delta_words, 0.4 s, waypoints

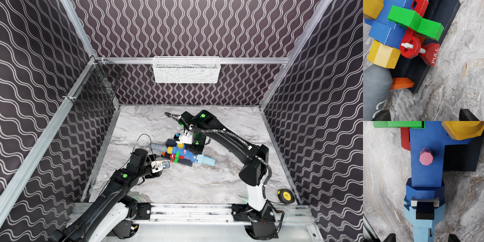R 73 693 358, 0 100 1, 29 -1 96, 45. L -122 769 317, 46 71 53, 22 49 -84, 64. Camera 890, 0 79 62, 100 0 0

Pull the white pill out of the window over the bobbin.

R close 1 L right 33 down 41 away 7 tipnear 3 ccw 34 tipright 15 close 7
